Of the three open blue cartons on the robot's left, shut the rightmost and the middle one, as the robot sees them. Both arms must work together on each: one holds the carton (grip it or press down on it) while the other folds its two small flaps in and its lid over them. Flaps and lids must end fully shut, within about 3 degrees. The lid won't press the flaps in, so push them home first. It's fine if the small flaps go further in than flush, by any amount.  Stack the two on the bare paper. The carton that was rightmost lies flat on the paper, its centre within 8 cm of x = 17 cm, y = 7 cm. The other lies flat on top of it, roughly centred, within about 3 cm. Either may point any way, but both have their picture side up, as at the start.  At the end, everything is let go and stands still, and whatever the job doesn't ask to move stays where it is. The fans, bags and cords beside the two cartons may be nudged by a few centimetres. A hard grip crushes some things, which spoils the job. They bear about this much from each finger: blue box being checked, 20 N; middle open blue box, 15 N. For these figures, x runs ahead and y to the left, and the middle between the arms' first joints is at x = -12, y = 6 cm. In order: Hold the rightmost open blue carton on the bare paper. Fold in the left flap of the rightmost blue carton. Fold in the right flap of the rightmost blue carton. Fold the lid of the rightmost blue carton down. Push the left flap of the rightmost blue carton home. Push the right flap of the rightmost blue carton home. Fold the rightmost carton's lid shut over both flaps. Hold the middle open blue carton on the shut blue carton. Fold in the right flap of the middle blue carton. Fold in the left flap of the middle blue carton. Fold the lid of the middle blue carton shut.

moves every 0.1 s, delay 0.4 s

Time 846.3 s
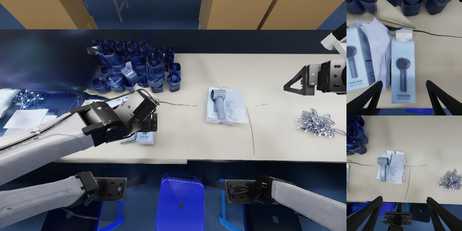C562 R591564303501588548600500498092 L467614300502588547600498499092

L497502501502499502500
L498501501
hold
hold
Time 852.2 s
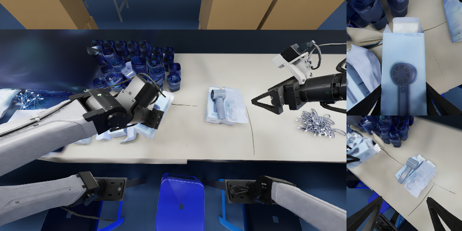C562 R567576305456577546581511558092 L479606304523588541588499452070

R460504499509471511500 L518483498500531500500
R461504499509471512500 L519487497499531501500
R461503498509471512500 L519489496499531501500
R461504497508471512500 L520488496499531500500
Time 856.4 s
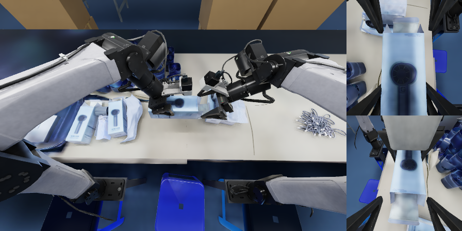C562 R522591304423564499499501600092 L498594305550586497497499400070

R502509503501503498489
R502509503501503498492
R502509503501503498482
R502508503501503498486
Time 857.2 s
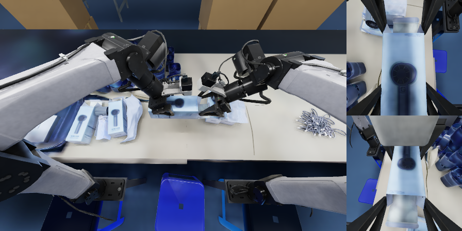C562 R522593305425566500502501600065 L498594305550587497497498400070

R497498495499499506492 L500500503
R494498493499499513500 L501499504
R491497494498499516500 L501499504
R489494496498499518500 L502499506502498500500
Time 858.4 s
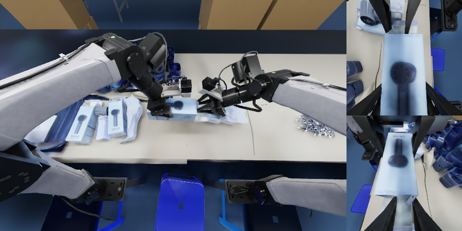C562 R520597307418558506507500600032 L497595304548588495497496400070

R493487493500496507500 L503498503
R494489493500496507500 L503498503
R494491493499496506500 L503498503
R494492493499496506500 L503498503
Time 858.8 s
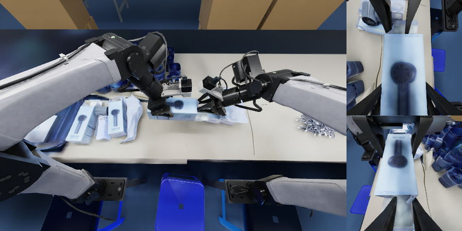C562 R521596307418556506508500600032 L498595304549587496497497400070

R494492494499496505500 L503498503
R494492493499496505500 L503498503
R497492493499496505500 L503498503
R499492494499496505500 L503498503
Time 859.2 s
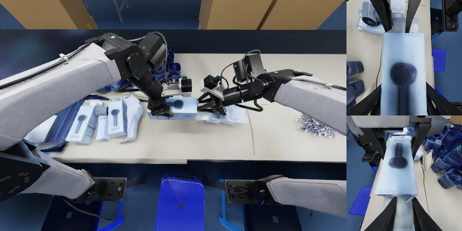C562 R521595307417555507508500600032 L498595304549587496497497400070

R501492494500496505500 L503498503
R503493494500496504500 L502498502
R506494494499497503500
R508497496 L498501498
R506498495 L497502497
R505499495 L496503497
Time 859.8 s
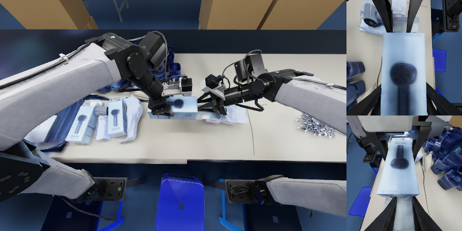C562 R521594307415552505506499600032 L499594305550586498497499400070

R505500496 L496503498
R505500496 L496503498
R505500496497500499500 L496503498
R503500496 L496503498
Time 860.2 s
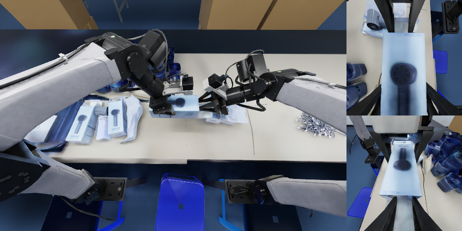C562 R521593307414550505504498600032 L500593306551586498496500400070

R501499497 L496502498
R500498498 L497502499
L497501499
L498501500
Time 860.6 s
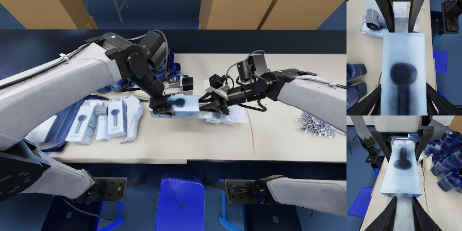C562 R522594306414551504505499600032 L499594305551586497496499400070

L498501500
hold
hold
hold
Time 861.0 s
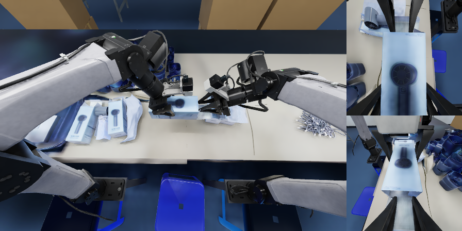C562 R522593305414551503504501600032 L499594305550586496496498400070

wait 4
R500500501501500500482
R500500501501500500482
R500500502501500500491 L500500498
R500501503 L503500495
R500501503 L503500495
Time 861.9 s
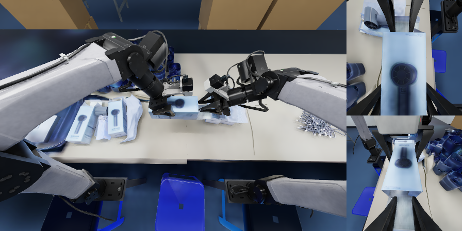C562 R522593305414551503504502600023 L498594305550587498497499400070

R500501503 L503500495
R501501503 L503500495
R501501503 L502500495
R504500503 L501500496
R507500502 L501500496
R510500502 L501500497
R509501500 L501500497
R510501500499501499506 L501500497
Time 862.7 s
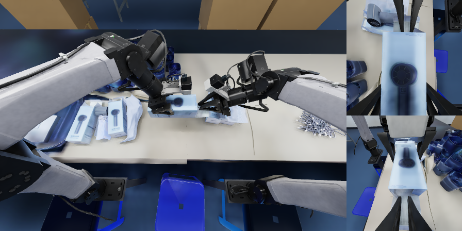C562 R522593305414551503504501600014 L498594306549587499498499400070

R511501500499501499506 L501500497
R509501500499501499521 L501500497
R508501501499501500518 L500500497
R506501500498501500509 L500500498
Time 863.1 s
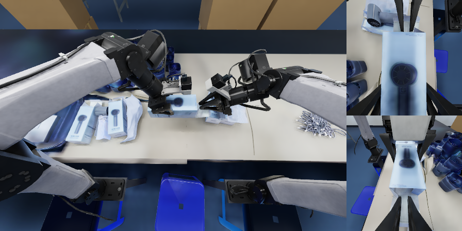C562 R523592305414551503502499600017 L498594306549587498498499400070

R505502500
R505502501
R505502501
R504502501
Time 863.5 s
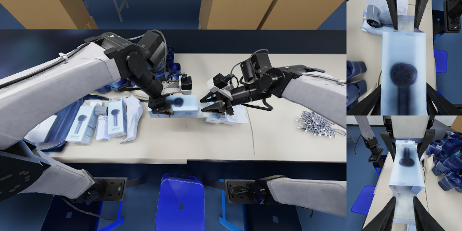C562 R524592305414551503502499600037 L498594306550587498498499400070

R502502500
hold
hold
hold
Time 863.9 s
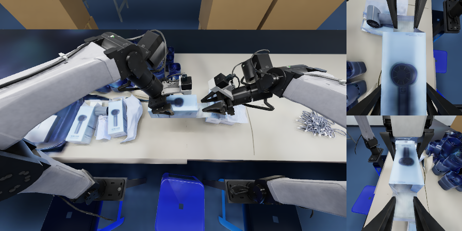C562 R525592305414551503503500600037 L498594306550586498498499400070

R498503501500500500506
R495504501500500500507
R493504501
R491505501
R491505501499500500488
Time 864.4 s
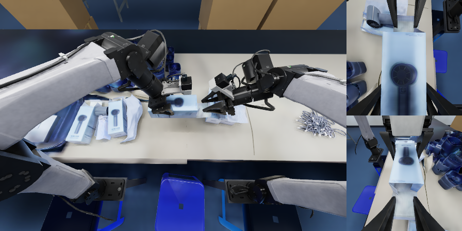C562 R526592305414551503503500600040 L498594306550586498498499400070

R489506500499500499488
R489506500499500499493
R490507501
R490507501
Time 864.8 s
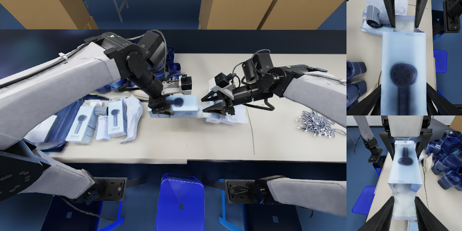C562 R525591305414551503504500600039 L498594306550586498498499400070

R489508501
R491508501
R491509501
R490510501
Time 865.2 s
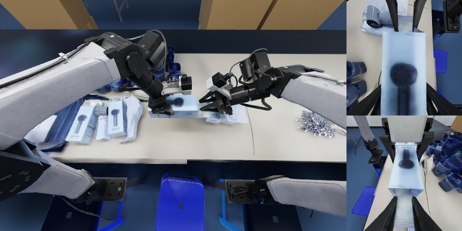C562 R523591305413550503503500600032 L498594306550586498498499400070

R490510501
R493511501
R496511501500502497500
R496511501
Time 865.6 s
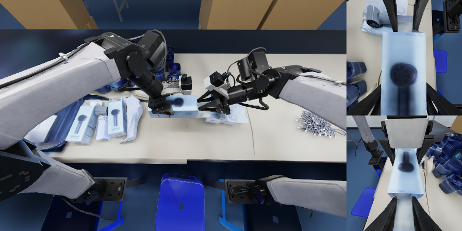C562 R520590305413549502503500600032 L498594306550586498498499400070

R496511501
R497511500
R498509500
R499506501
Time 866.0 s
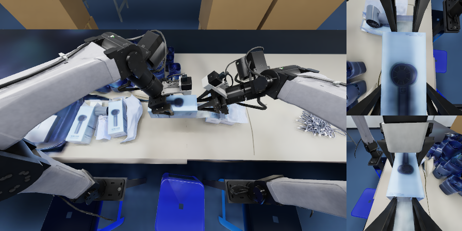C562 R520590305413549502503501600032 L498594306550587497498499400070

R500503501
hold
hold
hold
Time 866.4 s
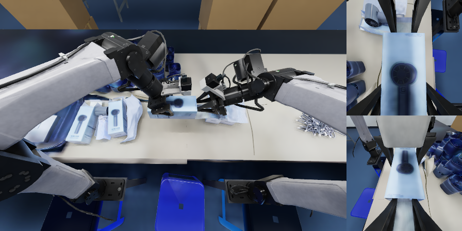C562 R519592305414551503504501600032 L498594305549587497498498400070

hold
hold
hold
hold
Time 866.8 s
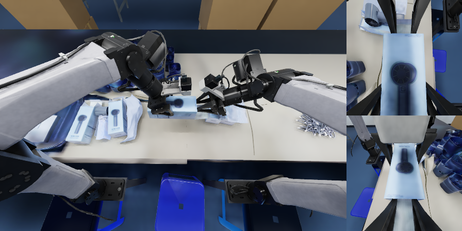C562 R519593306414552503504501600032 L498594305549587497498498400070

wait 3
R514496499
R528492499
R540492497
R548490496
R538488493499497503500
R532501490497495504500
R529515489496495504500
R525519490495496504500
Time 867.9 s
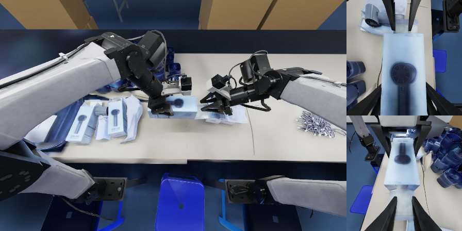C562 R529593307416554507507498600032 L498594305550587497497498400070

R514526491495497504500
R502533489495497504500
R497529490494498504500
R488521496497500504500
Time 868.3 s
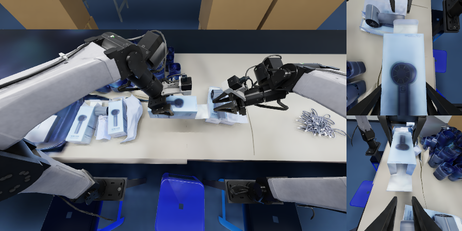C562 R540597307416554507505495600032 L498594306550587497497498400070

R479513501499500504500
R471501500498500504500
R469488501497501504500
R474472502497503504500
